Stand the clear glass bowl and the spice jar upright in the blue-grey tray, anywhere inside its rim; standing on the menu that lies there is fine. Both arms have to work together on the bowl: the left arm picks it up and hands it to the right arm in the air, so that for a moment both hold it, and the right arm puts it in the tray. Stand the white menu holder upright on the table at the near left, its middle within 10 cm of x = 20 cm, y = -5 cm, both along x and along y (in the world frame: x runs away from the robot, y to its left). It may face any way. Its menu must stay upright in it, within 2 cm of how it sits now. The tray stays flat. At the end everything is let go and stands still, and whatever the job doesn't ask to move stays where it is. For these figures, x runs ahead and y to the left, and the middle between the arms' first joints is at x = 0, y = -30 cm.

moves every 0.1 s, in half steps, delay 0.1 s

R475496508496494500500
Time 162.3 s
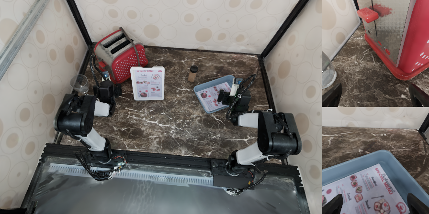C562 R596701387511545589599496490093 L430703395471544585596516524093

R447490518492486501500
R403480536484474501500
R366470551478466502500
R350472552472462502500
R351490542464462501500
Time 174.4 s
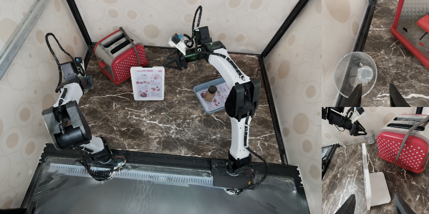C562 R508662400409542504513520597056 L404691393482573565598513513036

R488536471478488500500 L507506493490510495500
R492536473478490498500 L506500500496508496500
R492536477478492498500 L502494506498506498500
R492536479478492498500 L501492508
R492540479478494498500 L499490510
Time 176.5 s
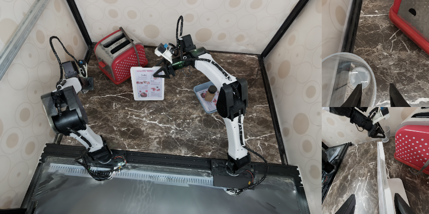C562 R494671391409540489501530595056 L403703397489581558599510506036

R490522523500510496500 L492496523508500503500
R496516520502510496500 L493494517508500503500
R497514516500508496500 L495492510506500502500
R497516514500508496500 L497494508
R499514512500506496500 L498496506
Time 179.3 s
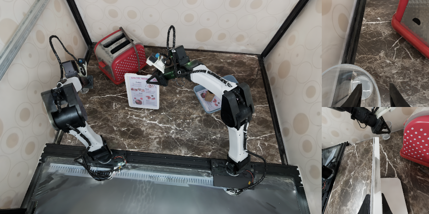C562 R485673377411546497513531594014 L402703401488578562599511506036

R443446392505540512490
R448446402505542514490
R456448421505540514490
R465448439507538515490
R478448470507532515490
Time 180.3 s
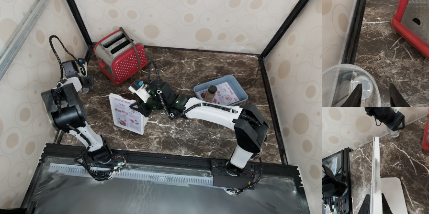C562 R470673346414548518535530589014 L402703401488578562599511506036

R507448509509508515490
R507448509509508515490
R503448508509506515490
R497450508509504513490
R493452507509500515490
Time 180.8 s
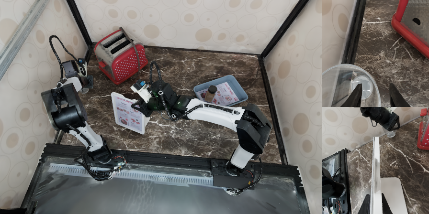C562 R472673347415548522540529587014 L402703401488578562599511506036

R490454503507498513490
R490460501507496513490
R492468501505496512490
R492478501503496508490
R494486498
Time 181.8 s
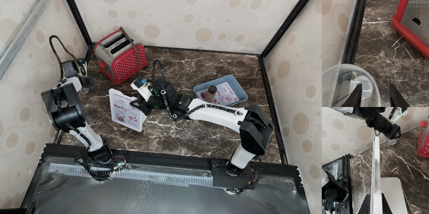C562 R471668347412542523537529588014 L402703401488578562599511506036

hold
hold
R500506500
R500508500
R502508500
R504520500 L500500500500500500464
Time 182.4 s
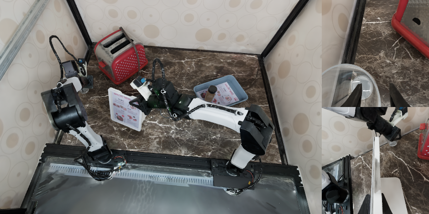C562 R471666347412541523536529589014 L402703401488578561599510506036

R506532498 L500500500500500500464
R507552493 L500500498500500500485
R511570491 L500500500500498502493
R511570491 L500500500500498500493
R508558495 L498500498500498502493
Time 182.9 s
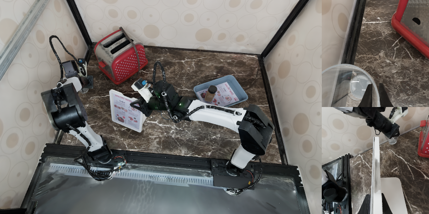C562 R472671347412542523536529588014 L402703401488578561599510506008

R502536500 L496480496
R500526502 L498460494500500502493
R502522502500500500531 L505424484500506502493
R504520500498500498531 L512386475502514502493
R506526498496500494525 L534354469508528503493
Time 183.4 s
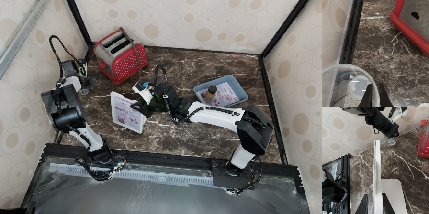C562 R471670347410537523535529589031 L403702398490581558599509505008

R509544493491500487500 L550338468514538505493
R529540490491502483500 L581352457512550505493
R547532486491502483500 L606374447508560501493
R581514486488502479500 L630398444504564500493
R609510487486502475500 L650408450506566500493
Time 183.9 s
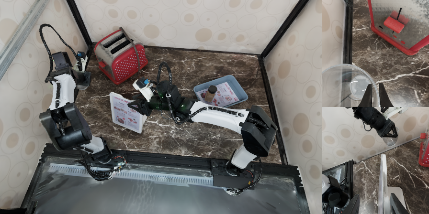C562 R472661346408530523532528591044 L413680389502580560598509484008

R631532504485500463500 L665416457508566499493
R636556517482496453500 L670418462510562499493
R636588541479492439491 L670424466512560499493
R635598555477488434491 L668428469512556499493
R639598563476484432495 L664436467512556497493
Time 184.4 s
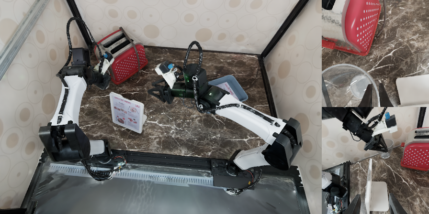C562 R495646355410533528536521591038 L446671380526581552584508446008

R639608561472480430500 L660440469512554495493
R637622559466478428500 L656448470514556495493
R639626553462476429500 L658458471511558493493
R625624534459476435500 L660472471509562493493
R610620517457478443500 L664480473509564491493
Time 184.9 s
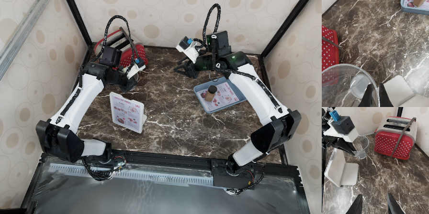C562 R521643379423555531540504592036 L478667371544581537556507417008

R577618488456480453500 L668480471511568489493
R556612473457482463500 L672478472515572487493
R535604461458488471500 L665474475515572485493
R527594462460492477500 L657472475515568483493
R521588466460496481500 L633470479515560481493
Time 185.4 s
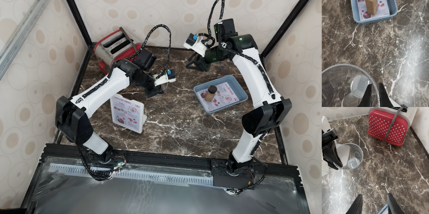C562 R531647385431568525534500594036 L508673363554583512516504401008

R520584470463498483500 L615468479513552481493
R518584472463500483500 L585464485513540483493
R518584474463500483500 L565462489511530483493
R516578475465500485500 L541462491509520485493
R514560473471500488500 L528462494507514485493
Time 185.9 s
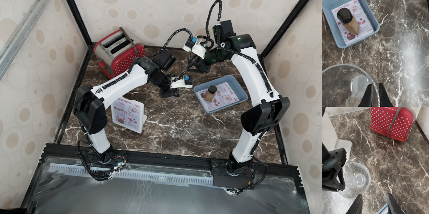C562 R532652384433572520533504594036 L524674360558582500492506400008

R512536473479500492500 L522464494507512487493
R506514477488500495500 L522464496505510488493
R503504486494500498500 L522464496505510488493
R501500492 L522464496505508488493
R500498496 L518470495505508488493
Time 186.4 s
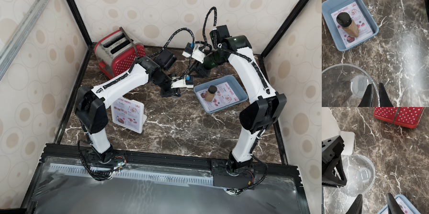C562 R534659381437577512533513593036 L525673360559581499489507401008

R498494498 L512480495503506492493
R498494500 L508486497504504494493
R498494500 L504488502
R498494498 L502490504
R498494498 L502492504
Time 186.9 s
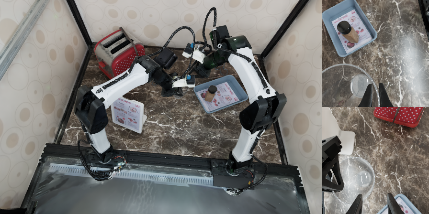C562 R534659381437577512533513593036 L527671359562579498486508401008

R498494498 L500492502
R500494498 L500494500
R500494498 L498494500
R498494498 L498494500
R498494498 L498496500
R500494498 L498496500
R500494498 L498496500
R500494500 L498496500
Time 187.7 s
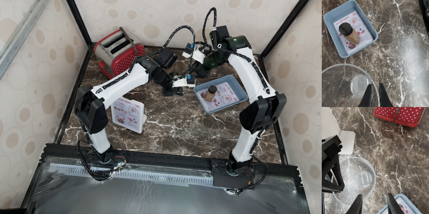C562 R534659381437577512533513593036 L527670360563578498486509401008

hold
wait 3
R490506503
R484514503500500498500
R470532506502500496500
R456550507501500492500
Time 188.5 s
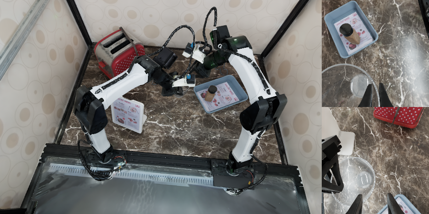C562 R534658381437576512533512593036 L527670359563578499486510401008

R453556510501500490500
R459550515503502490500
R474542522503504492500
R484542521501506492500
R491538519499506492500
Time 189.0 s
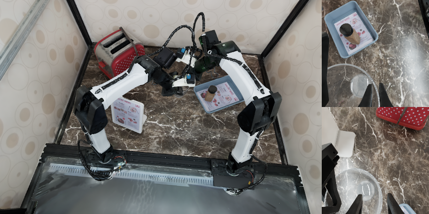C562 R526664381438578512531510594036 L527670359563578499486510401008

R493536515497504492500
R497532512497504492500
R497530512498502494500
R497530510496502494500
R497530510496502494500
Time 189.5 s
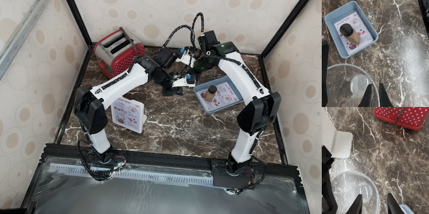C562 R526665382439578514533509594036 L527669359563578499486510401008

R497530508496502494500
R496522506
R500510502
hold
hold
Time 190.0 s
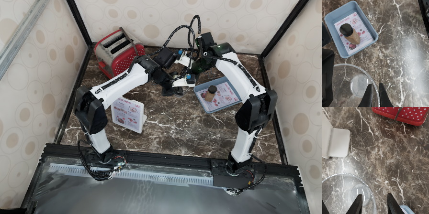C562 R525669383441580513534510594036 L527670359563578499486510401008

hold
hold
R500498500500500500464
R500498500500500500464
R500498500500500500485
R502498504502500500493
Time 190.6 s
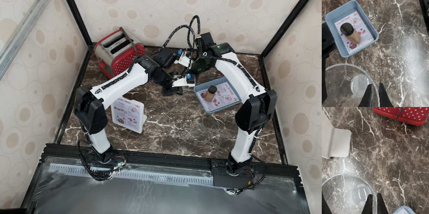C562 R525669382441580512534511594007 L527670360563578499487510401008

R504498504502500500493
R502498502502500500493
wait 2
L500500498498500500531
L500500498498500500531
L492484497498500500523
R496494500 L480474496
R496492498 L459442493
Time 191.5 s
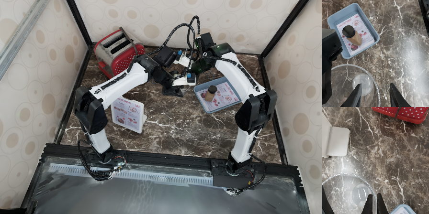C562 R525669382442581513534510593007 L528668360564577500487511401037

R496494498 L441418493
R510494503500502504493 L427414492494500504500
R527494506 L423428486493500507500
R570494517498510504493 L436464477487502511500
R608490525500518506493 L450492476485502513500
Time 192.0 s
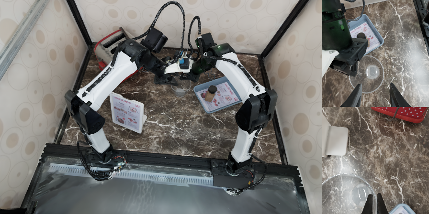C562 R527670384443581514535509593007 L519647362567574504488517402037

R639486529501522508493 L468514478485502513500
R649476526503522508493 L479524484485502511500
R644464525505520510493 L487524489487500509500
R638464519505518510493 L490522495491500507500
R634466517503516510493 L492520499491498507500
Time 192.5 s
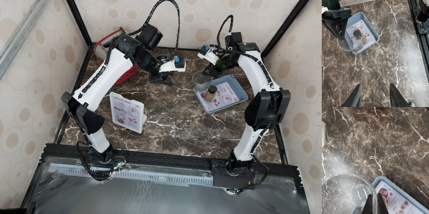C562 R557673393446580524553511584007 L515645359565576501486513402037

R630468522503516512493 L494520498493498507500
R618488525501514512493 L494520498493498507500
R608516521497512510493 L498518500494498504500
R589542515495508510493 L498516502494498504500
R577552514495506510493 L500516502494498504500
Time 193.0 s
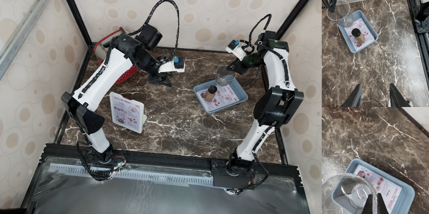C562 R586672400448578535565509576007 L514646359564577500486512402037

R561560513499504510493 L500514502
R549570512501502508493 L500512502
R531574508501500508493 L500506502
R517572507501498508493
R507552507501498508493
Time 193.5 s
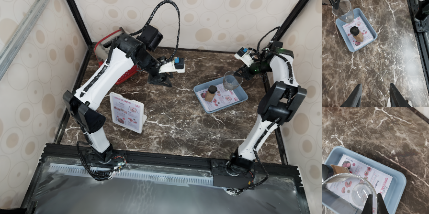C562 R599686402449579535568511573007 L514647359563578498486509401037

R502534506501498508493
R500514504501498508493
R496506498501498508493
R496504494499500510493
R493504493497500510493
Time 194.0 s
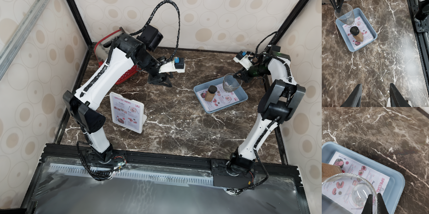C562 R601691404449578536567509574007 L514647359563578498486509401037

R493502493497500510493
R493502493497500508493
R493502493495500508493
R495504492494500506493
R495504492494500504493
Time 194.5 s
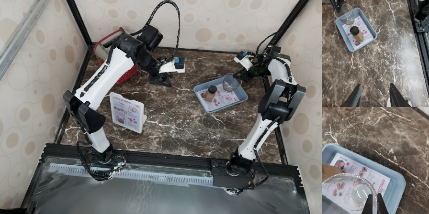C562 R601691404448577537567510574007 L514647359563578498486509401037

R498502496
hold
hold
hold
R500496502
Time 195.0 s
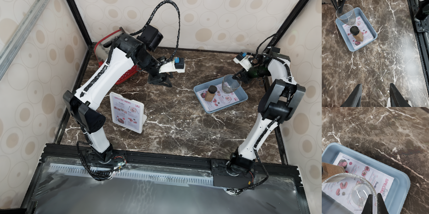C562 R600692402446577534567514573007 L514647359563578498486509401037

R502496504
R502496504
R502496504
R500496502
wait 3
R500510500
R502520500
R502544498500500496493
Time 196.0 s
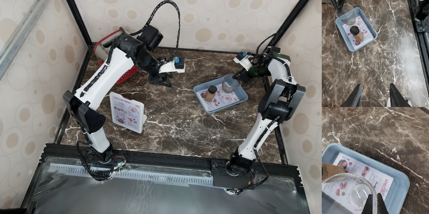C562 R600692403446577535567514573007 L514647359563578498486509401037

R502568494
R501576490496500494493
R504570494497500492493
R506554500501500492493
R506544502501500492493
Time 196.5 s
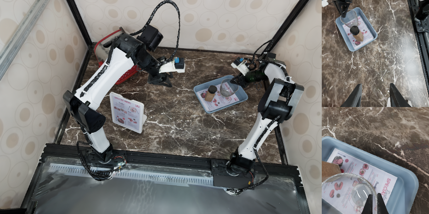C562 R600700401446577534567515573007 L514647359563578498486509401037

R506532500499500492493
R504530498497500492493
R504524494495500492529
R505516492495500492529
R505518492495500492521
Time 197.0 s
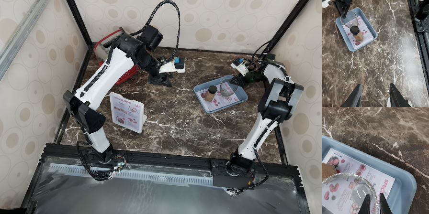C562 R600701403446576536567512573024 L514647359563578498486509401037

R505518492495500492500
R509502487493500493500
R515484485495500492500
R524448478495500492500
R536418473497500492500
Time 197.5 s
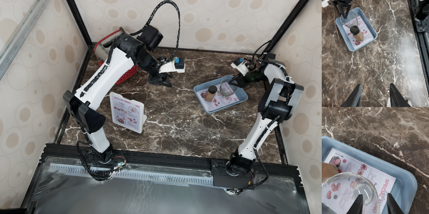C562 R600700402446577535566514573034 L514647359563578498486509401037

R543400466497500492500
R541396461497498492500
R527416458496496494500
R513438459494496494500
R503466462492496497500
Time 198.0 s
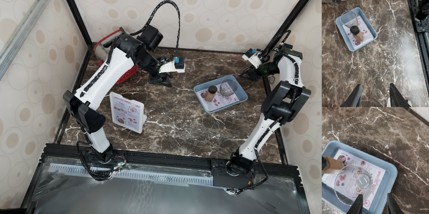C562 R608684401448577537568511573034 L514647359563578498486509401037

R500482470494496496500
R500488478496498494500
R503490484
R503490488500498494500
R505490488502498494500
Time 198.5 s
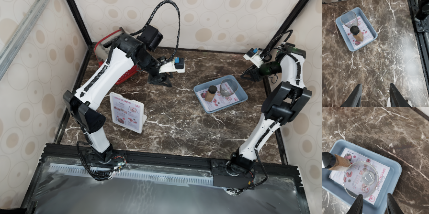C562 R608681398446577534567514573034 L514647359563578498486509401037

R505490490502500494500
R505492492502500494500
R506498494
R502508496
R502512496
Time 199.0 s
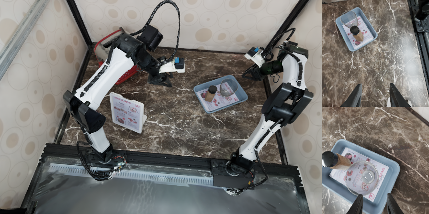C562 R608679397448578535566511574034 L514647359563578498486509401037

R500512498
R500510498
R500508500
R500506500
R500506500
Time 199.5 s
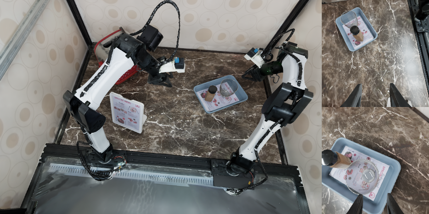C562 R608679396449579534567512574034 L514647359563578498486509401037

R500504500
R500504500
hold
hold
hold
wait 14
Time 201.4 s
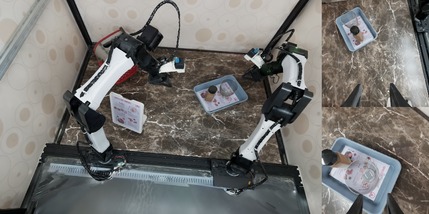C562 R608680396448579534567512574034 L514647359563578498486509401037

done
